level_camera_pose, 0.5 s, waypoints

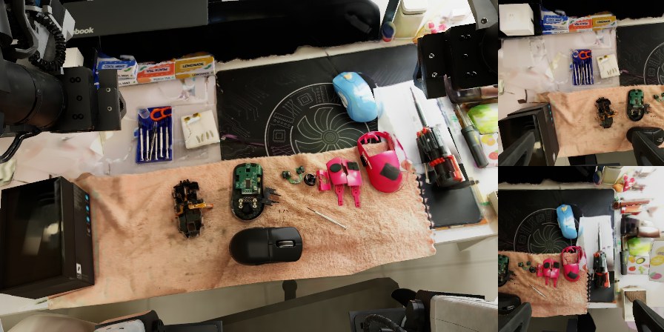R 230 417 303, -6 91 40, 99 0 14, 94. L -240 413 268, 1 90 44, 100 -2 2, 94. Camera 692, -6 91 40, 100 7 0
R557604326494591540599500514094 L440603317501590544600498502094

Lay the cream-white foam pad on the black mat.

R548623344494594533598499520083 L451622332498591542599498511089
